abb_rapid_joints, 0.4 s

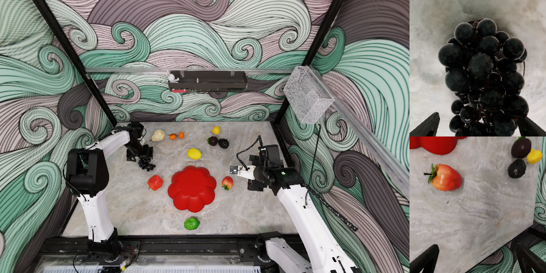R joints 7 62 55 -52 -3 -77, 269 -264 177, 52 11 -85, 85 -12 51, 94. L joints -2 122 94 -59 0 -13, 420 282 43, 8 0 -100, 17 -98 2, 90. Camera -57 -62 799, 65 0 -76, 0 -100 0
T_ROB_R: MoveAbsJ [6.9,62.1,55.3,-52.0,-2.8,-77.2], vmax, fine, tool0;
T_ROB_R: g_MoveTo 93.6;
T_ROB_L: MoveAbsJ [-2.3,121.5,94.4,-58.6,0.0,-13.1], vmax, fine, tool0;
T_ROB_L: g_MoveTo 90.4;

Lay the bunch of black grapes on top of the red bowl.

T_ROB_R: g_MoveTo 93.8;
T_ROB_L: MoveAbsJ [-2.3,122.3,91.5,-55.3,0.1,-12.1], vmax, fine, tool0;
T_ROB_L: g_MoveTo 91.6;
